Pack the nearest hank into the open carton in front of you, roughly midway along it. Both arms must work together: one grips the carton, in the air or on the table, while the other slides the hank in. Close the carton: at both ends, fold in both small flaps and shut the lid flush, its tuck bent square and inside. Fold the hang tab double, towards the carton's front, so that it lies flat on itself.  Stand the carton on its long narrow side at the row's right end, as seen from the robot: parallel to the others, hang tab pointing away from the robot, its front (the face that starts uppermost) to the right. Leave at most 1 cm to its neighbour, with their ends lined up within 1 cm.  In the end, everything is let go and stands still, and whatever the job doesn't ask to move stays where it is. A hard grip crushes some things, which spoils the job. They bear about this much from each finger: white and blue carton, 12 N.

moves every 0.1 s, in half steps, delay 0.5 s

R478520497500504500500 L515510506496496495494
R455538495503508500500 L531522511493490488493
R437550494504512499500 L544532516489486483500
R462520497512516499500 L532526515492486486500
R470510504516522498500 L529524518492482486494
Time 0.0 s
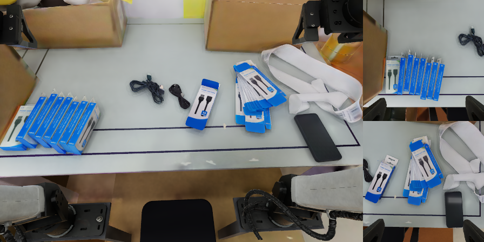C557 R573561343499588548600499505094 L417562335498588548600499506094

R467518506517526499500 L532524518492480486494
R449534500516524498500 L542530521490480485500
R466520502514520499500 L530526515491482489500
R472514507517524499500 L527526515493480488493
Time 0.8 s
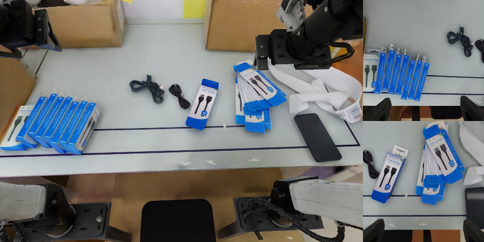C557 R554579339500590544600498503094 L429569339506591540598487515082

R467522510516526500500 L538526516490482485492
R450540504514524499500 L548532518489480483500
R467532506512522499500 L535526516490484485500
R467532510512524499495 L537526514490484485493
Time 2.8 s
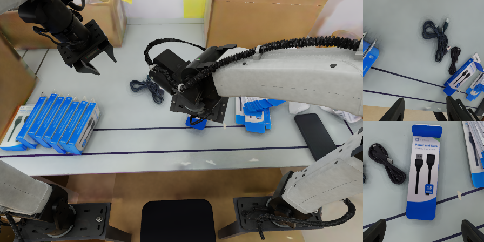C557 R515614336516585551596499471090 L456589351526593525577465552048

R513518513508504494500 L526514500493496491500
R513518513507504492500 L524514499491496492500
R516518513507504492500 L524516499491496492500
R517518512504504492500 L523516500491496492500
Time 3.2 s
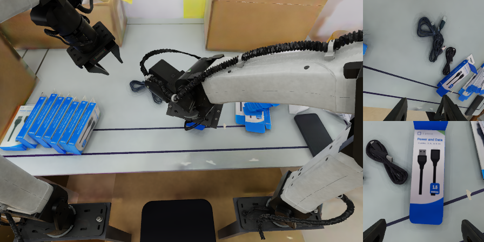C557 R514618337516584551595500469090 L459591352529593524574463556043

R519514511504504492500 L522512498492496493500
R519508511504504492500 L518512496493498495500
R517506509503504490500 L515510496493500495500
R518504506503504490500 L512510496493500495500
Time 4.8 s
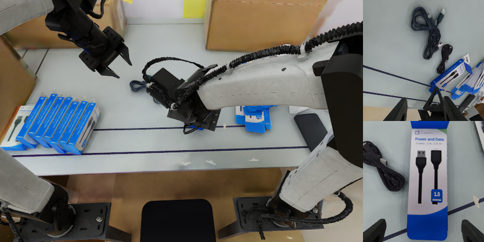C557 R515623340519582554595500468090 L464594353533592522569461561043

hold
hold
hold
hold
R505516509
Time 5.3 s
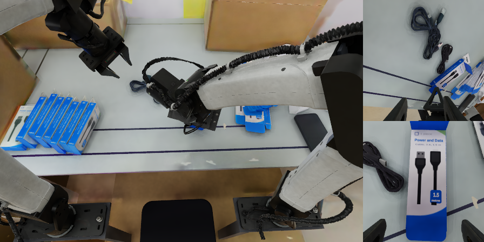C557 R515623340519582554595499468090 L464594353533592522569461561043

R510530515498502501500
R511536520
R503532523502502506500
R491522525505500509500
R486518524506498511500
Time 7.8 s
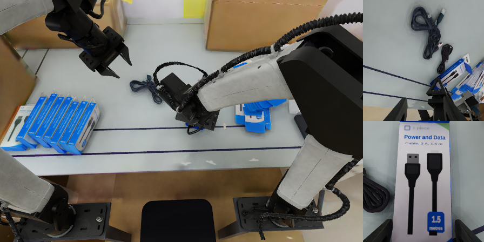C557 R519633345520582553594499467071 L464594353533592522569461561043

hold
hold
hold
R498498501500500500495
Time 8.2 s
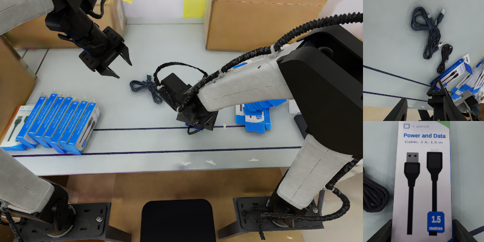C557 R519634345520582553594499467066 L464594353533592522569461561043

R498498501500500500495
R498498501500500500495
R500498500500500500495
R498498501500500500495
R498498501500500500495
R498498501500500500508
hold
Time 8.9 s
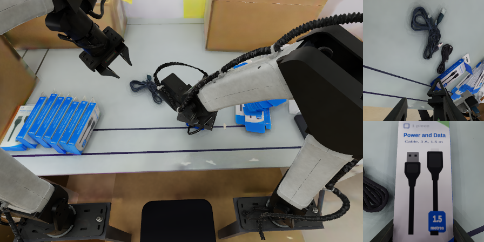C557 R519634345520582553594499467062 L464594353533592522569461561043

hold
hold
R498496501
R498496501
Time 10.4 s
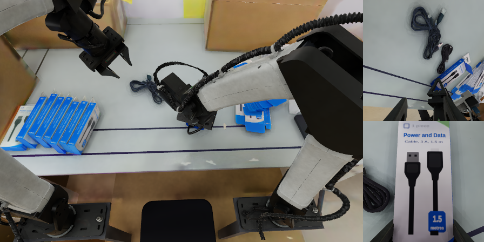C557 R519633345520582553594499467062 L464594353533592522569461561043

R481398495490486523500
R472388494488480533500
R466404486481472538500
R461422477477468539500
R452444472475466540500
R440454473477464541500
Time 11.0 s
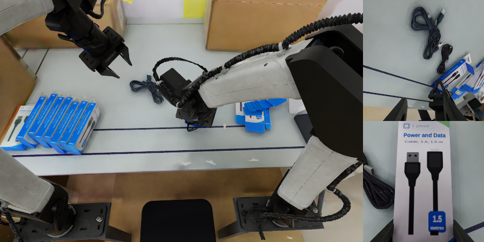C557 R516623346511584553595507469062 L464594353533592522569461561043

R432462475479464545500
R429462477480464546500
R427458481481464550500
R423454487484464554500
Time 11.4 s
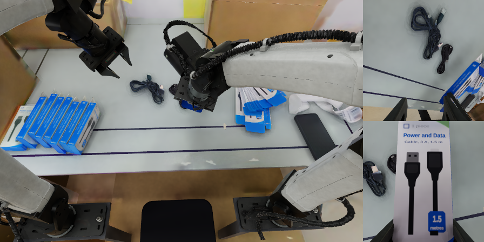C557 R511611346489588546595523478062 L464594353533592522569461561043

R421458491485464555500
R418464493488464556500
R416474497488464556500
R416480500486464557500
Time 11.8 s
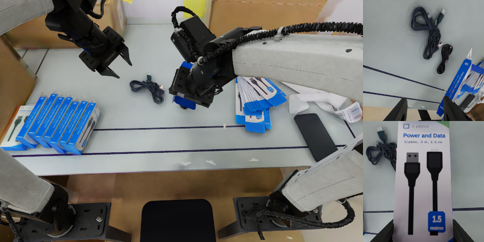C557 R504608343469589534592537486062 L464594353533592522569461561043

R421482504488466556500
R427476504494468553500
R436472502497472548500
R448472503501478537500
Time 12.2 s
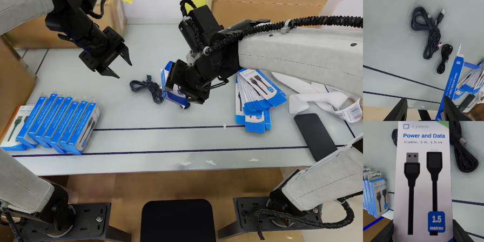C557 R495605342445581518582557493062 L464594353533592522569461561043

R458478502500480533500
R462482504501482530500
R464484506499482531500
R462484504499482531500
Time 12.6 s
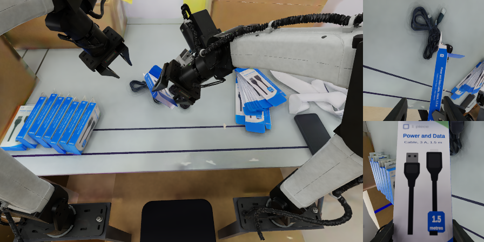C557 R487605341429570506570571495062 L464594353533592522569461561043

R462482504500482533500
R468480505501484527500
R475482504503488523500
R482482504504492518500
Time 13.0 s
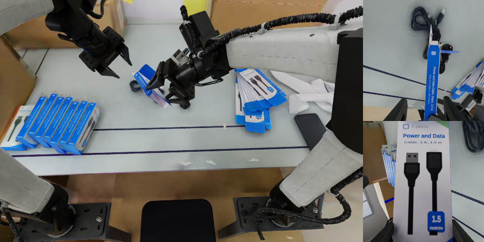C557 R484604341423563500563577496062 L464594353533592522569461561043

R485482504504492515500
R488486504503494513500
R488488504504494512500
R490490503503494510500
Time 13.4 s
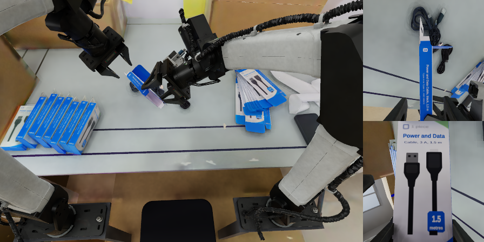C557 R481604341418558496558582498062 L464594353533592522569461561043

R491494502503496508500
R496496501
hold
hold
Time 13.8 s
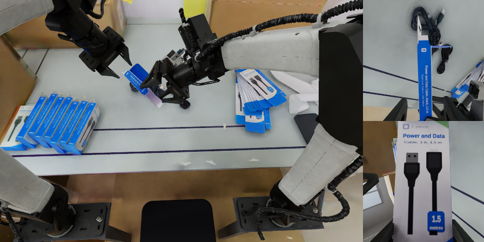C557 R480603342416555495555584499062 L464594353533592522569461561043

R503504500
R502504499
R502504499
R502504499
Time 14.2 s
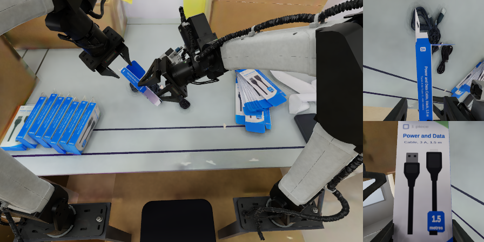C557 R479602342415552494552585501062 L464594353533592522569461561043

R502504499
R502504499
R502504499
R502504499 L509518505
R502504499 L516534510
R502504499 L517538512
R502504499 L517536522
R502504499 L514534527
R502504499 L514534527
R502504499 L513536526
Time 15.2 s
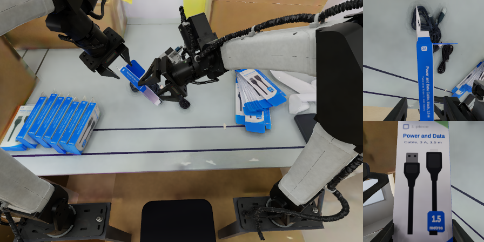C557 R479601342415552494552585501062 L465596352533592520569462561043

R502504499 L510534525
R502504499 L507534522500498500495
R502504499 L507532522498498501495
R502504499 L509534521498498501495
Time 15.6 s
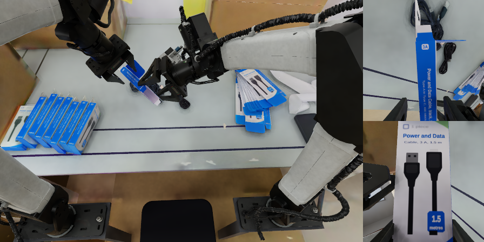C557 R479601342415552494552585501062 L467599353534592521569461560043

R502504499 L508530519
R502504499 L505526516501498502495
R502504499 L502522516501498502495
L501520514501498502495
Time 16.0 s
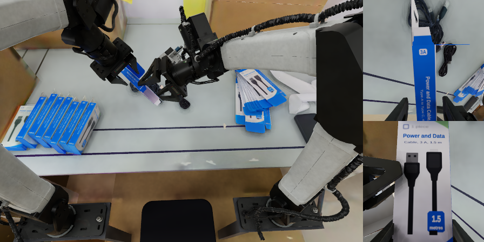C557 R479601342415552494552585501062 L468602354534592521569461561039

L501516514501498502495
L501516514501498502495
L500514513500498503495
L499512508
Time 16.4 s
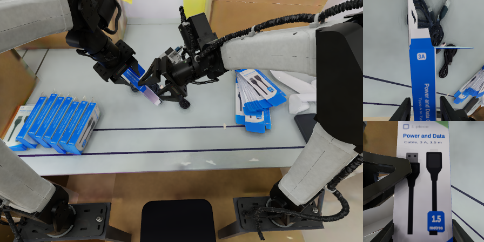C557 R479601342415552494552585501062 L469604354534592520569461561032

L499506506
hold
hold
hold
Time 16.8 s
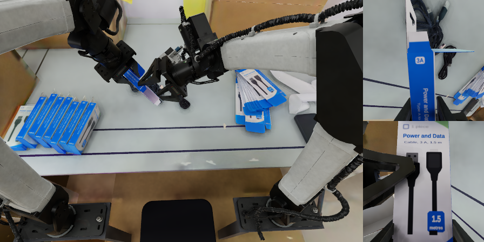C557 R479602342415552494552585501062 L469605355534592521569461561025

L500496500500500500495
L500498500500500500495
L500496500502500499495
L500496500502500499495
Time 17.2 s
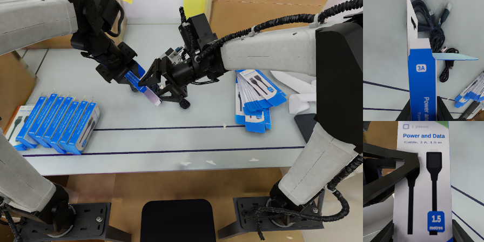C557 R479602342415552494552585501062 L469606356533592521569462561024

L500496500502500499495
R499500498499500498533 L500496500502500499508
R499500498499500498533
R499500498499500498519
hold
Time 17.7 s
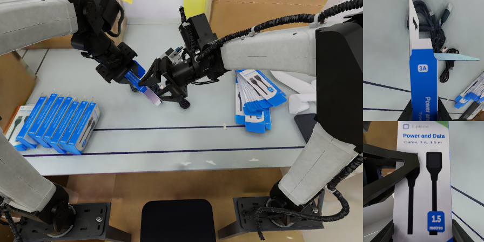C557 R479602342415552495552585501062 L469606356533592521569462561022

hold
hold
R500496503
R500496503
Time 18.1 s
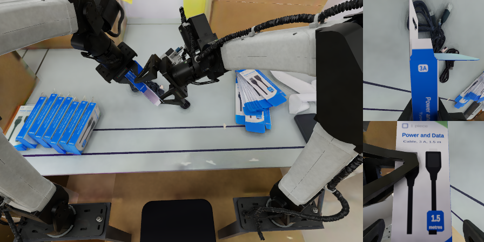C557 R480602342415553494553585501093 L469606356533592521569462561022

R500494503
R497494502
R497494502
R498494504
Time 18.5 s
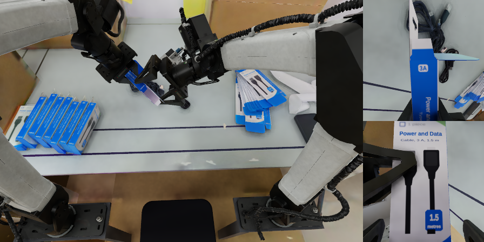C557 R480602342416553494553585500093 L469606356533592521569461561022

R498494504
R498494504
R497494502
R498496501
R498498501
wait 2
R500496497510514503500
R501494492518528506500
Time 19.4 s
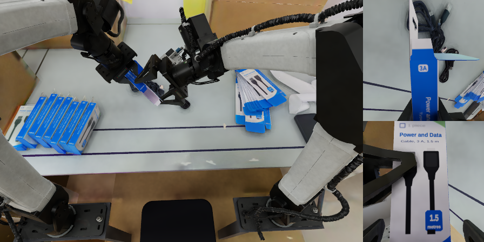C557 R480602342415553494553585500093 L469606356533592521569461561022

R503492485526540507500
R500474487531546511500
R498462501538552513500
R500462510538556513500
R504464512538558513500
R508462514538560513500
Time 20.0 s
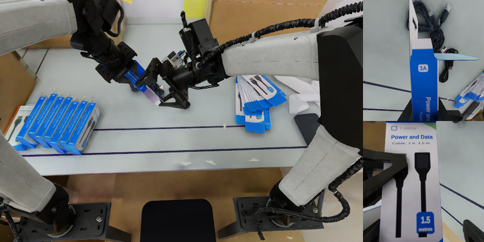C557 R481606340416555503555584499093 L469606356533592521569461561022

R512460516540562515500
R518458516540562515500
R521456517540564515500
R524454517539564517500
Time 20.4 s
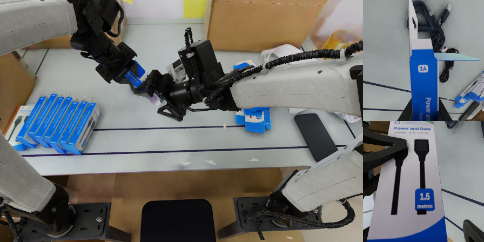C557 R480606335419553527555584501093 L469606356533592521569461561022

R528454516539566517500
R532458515539566517500
R534468514536566517500
R537482511534568514500
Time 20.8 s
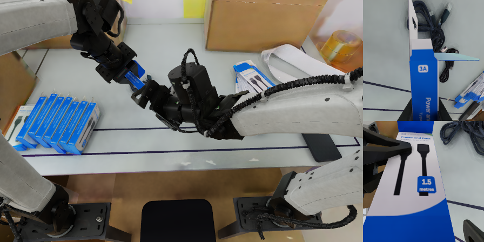C557 R478605333430546555556583502093 L469606356533592521569461561022

R540486512526552513500
R540482515517538512500
R538476516511526514500
R531484511507518512500
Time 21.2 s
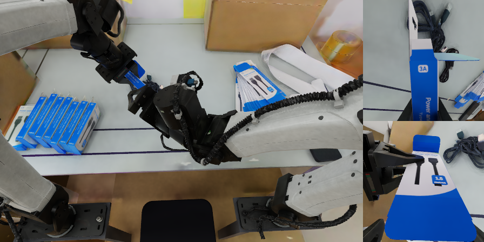C557 R478601332442533574554584504093 L469606356533592521569461561022

R525490506505512509500
R522496503503510508500
R518498501502508506500
R511496501501504504500
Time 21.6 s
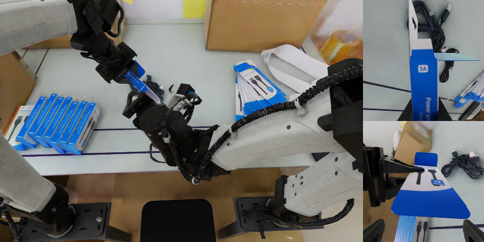C557 R479600333456525586554584504093 L469606356533592521569461561022

R506494501
R502494499
R500496497
R499496498
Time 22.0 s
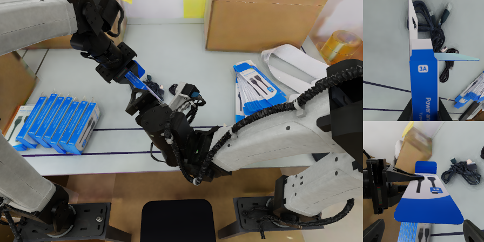C557 R482600333459522589552585502093 L469606356533592521569461561022

R500496500
R499496498
hold
hold
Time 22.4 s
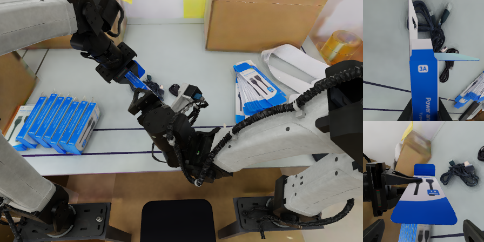C557 R482600333460522589551586502093 L469606356533592521569461561022

hold
hold
R500504503499500498494
R499506506500500500494
R499506506500500500488
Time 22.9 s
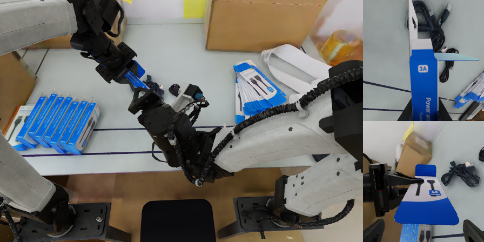C557 R482599333460521589550586502093 L469606356533592521569461561022

R498506504500500500488
R498508504499500498488
R498508504499500498488
R498508504499500498488
R498508504499500498488
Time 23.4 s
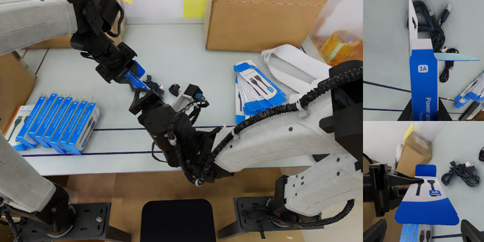C557 R482599333460521589550587503082 L469606356533592521569461561022

R498508504499500498488
R498508504499500498488
R497508502499498498488
R496506501499498498488
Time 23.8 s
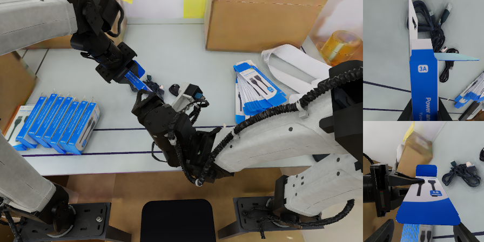C557 R482599333460521589550587503066 L469606356533592521569461561022

R496504498499498498489
R496502498500498500494
hold
hold
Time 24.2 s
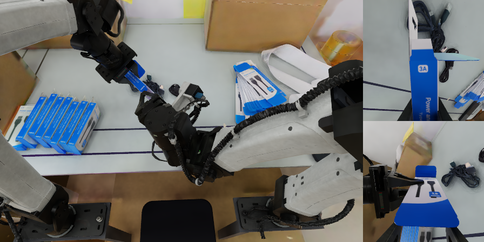C557 R483599334460521589550586502048 L469606356533592521569461561022

hold
hold
R497500505
R495502509
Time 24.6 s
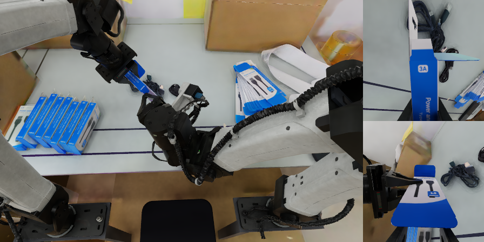C557 R483600334460521589551586502038 L469606356533592521569461561022

R493502513
R491500515
R491494512
R491488507
R491482507
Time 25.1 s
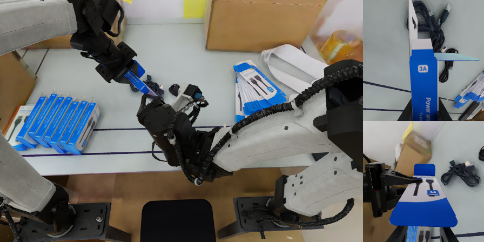C557 R482601334459522589551586502038 L469606356533592521569461561022

R491480507
R492480506
R492480506
R491482505
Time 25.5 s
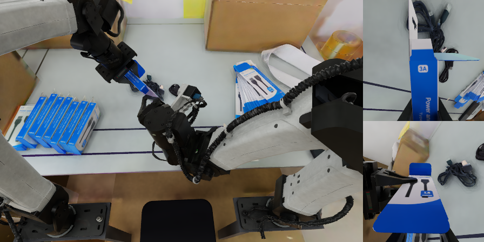C557 R482603335460523589552586501038 L469606356533592521569461561022

R491484505
R491486502 L502504496
R493486501 L502504496
R496488501 L502504496
R496490501 L502504493
R497490500 L502504493
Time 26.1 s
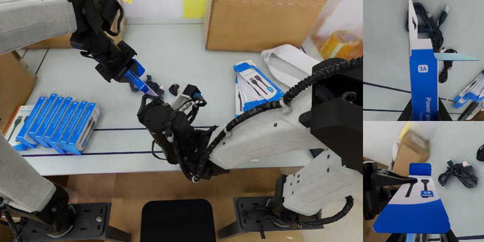C557 R482602336460523589552586501038 L469605357533592522569461561022

L502504493
R505508496 L504504492
R505508496 L502504493
R506508498 L503504495
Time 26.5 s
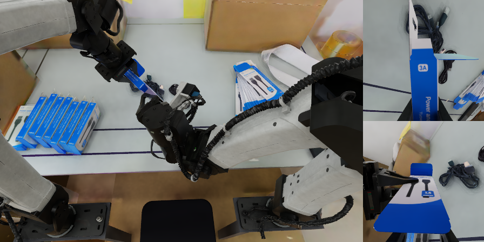C557 R481600336459521589550586502038 L468605357532592523569461561022

R505508496 L503504495
R506508498 L503504495
R505508496 L503504495
R506508498 L503504495
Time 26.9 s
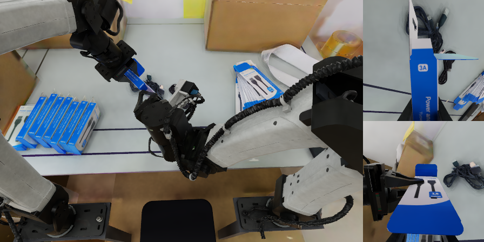C557 R480600336459520589549587503038 L469605357532592523569460561022

R515504480 L503504495
R526498465 L503504495
R539492449 L502502496
R547484443 L494502502
R551490455498508497500 L491500505
R552500469496510495500 L492500506
R545510490488496491494 L492500506
R541514501481482489494 L494500505
R532514508474468490495 L495500504
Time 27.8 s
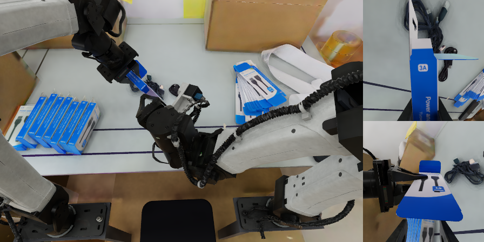C557 R483597329455519588548588505038 L470606356534592521569461560022

R523520510470458488500 L495500504
R514534504468448485500 L495500504
R504538499466442483500 L497500502
R496534495466438486500
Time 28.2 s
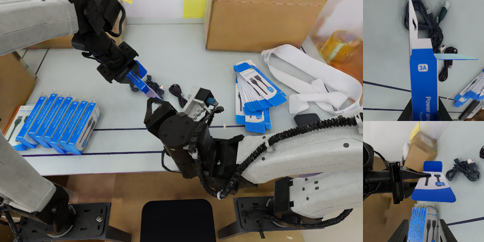C557 R489591327452520585545589505033 L470606356534592521569461560022

R487522490469436489500
R476502483476448496500
R471496482480452498500
R470504485480456498500
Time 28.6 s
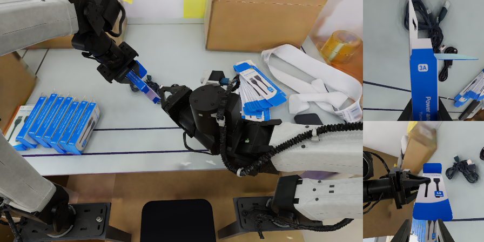C557 R495593333439531573546589500031 L470606356534592521569461560022

R479508493481462495500
R480506498482466496500
R478502495486468498500
R479502496487472500500
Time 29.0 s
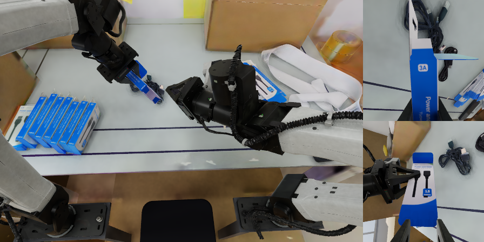C557 R495594333427539557548588501031 L470606356534592521569461560022

R486502496490480500500
R489498496493488501500
R492496496497492500500
R493494501497494500500
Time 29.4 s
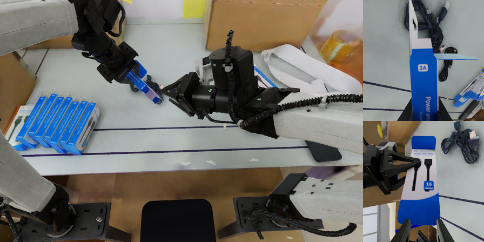C557 R493595334421544542549587501031 L470606356534592521569461561022

R494494502
R494494502
R495496504
hold
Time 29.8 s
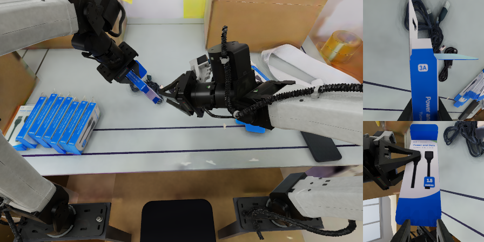C557 R492596333418545535549587501031 L470606356534592521569461561022

hold
hold
hold
R493498495
